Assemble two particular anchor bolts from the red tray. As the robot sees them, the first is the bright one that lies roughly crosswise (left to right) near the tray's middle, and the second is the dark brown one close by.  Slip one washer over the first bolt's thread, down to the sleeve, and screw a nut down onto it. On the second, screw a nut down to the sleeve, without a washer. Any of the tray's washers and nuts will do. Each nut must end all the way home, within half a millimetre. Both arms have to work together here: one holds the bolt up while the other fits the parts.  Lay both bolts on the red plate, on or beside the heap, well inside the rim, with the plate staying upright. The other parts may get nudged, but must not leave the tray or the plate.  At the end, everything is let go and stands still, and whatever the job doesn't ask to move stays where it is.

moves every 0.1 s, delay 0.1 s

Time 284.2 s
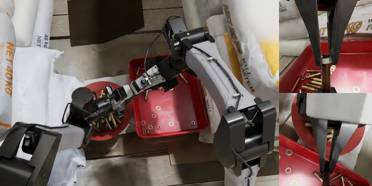C564 R498672344438578493453471583012 L494679344588513546542526413009

R500501500452565496490
R500501500450567496490
R500501500449568495490
R500501500448569495490
R500501500449569495490
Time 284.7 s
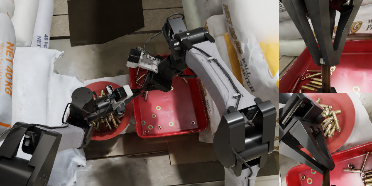C564 R499673343439579496527525593012 L494679344588513546542526413009

R500502500448569495490
R500502500449569495490
R500502500449569495490
R500502500449569496490
R501502499448569496490
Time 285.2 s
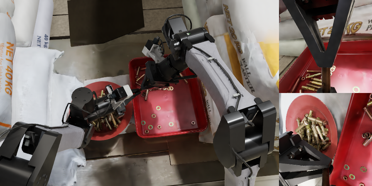C564 R498672341443582496580557518012 L494679344588512546542526413009

R501502498448569496490
R501503498447569496490
R501503498447570495490
R500500500500500500490 L500502500
R500500500500500500490
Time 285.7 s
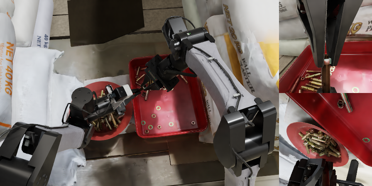C564 R497671340445583493564537433012 L494679344588512546542524413009

R500500500504495500490
L500502500
L500502500
R500501498499500500490 L500502500
R501502497498500500490 L500502500
R501502497487515499490 L501502500
R500502498476530498490
R500502498466543497490 L500502500
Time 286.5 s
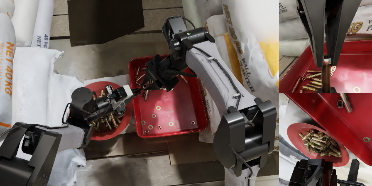C564 R497671340445583493565538434013 L494679344588512547542526413009

R500500500500500500490
R500500500500500500490
R500500500503496500490
hold
hold
